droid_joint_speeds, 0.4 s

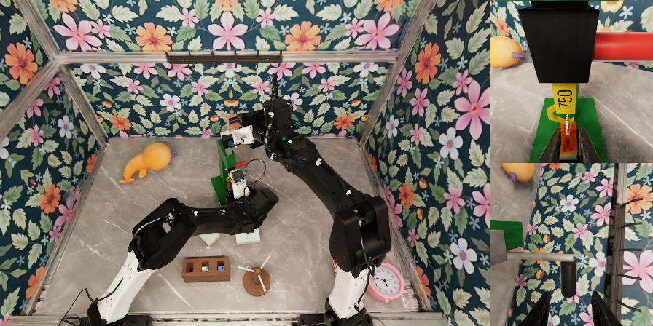R joints 24 104 95 -10 -13 -90, 501 -50 323, 75 57 -33, 31 13 94, 40. L joints -55 134 89 -1 -69 -45, 428 -20 95, 91 34 -25, 36 -93 0, 19. Camera -125 -60 885, 64 0 -77, -1 -100 -1

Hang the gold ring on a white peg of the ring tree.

[0.00, 0.00, 0.00, 0.00, 0.00, 0.00, 0.57, 0.00, 0.00, 0.00, 0.00, 0.00, 0.02, 0.86]
